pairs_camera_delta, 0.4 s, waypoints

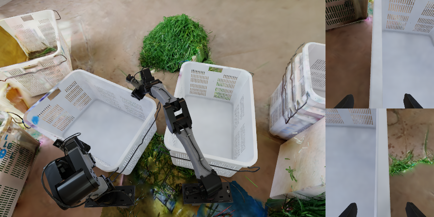R -169 -104 1098, -61 7 79, 47 -77 43, 62. L -437 209 883, -60 -1 80, 46 -82 34, 62. Camera 1230, -1 -55 -84

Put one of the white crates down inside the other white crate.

R: position x=+0 y=+22 z=+40 rotation rx=+0.1 ry=+0.0 rz=-0.1 grip=+1 | L: position x=+0 y=+24 z=+38 rotation rx=+0.1 ry=+0.2 rz=-0.1 grip=-1
